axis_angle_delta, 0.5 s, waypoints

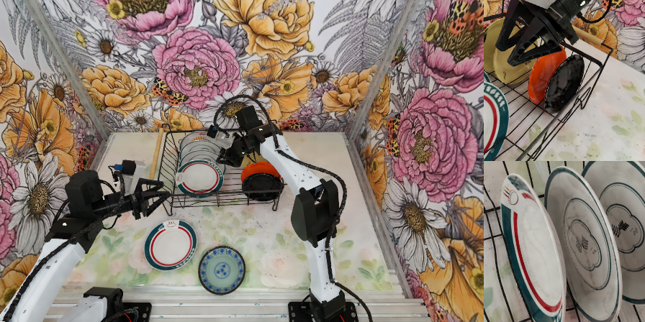R 444 3 206, 24 66 -71, 96 -29 6, 35. L 262 153 278, 49 -84 -22, -80 -54 26, 50. Camera -128 -66 882, 63 0 -77, 0 -100 0

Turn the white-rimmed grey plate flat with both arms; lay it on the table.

right position: 0.6 -1.0 -1.3; rotation: -0.72 0.30 -0.63 4.8; gripper: 3.6
left position: 0.1 -0.3 2.4; rotation: -0.18 -0.98 -0.06 6.1; gripper: 5.0
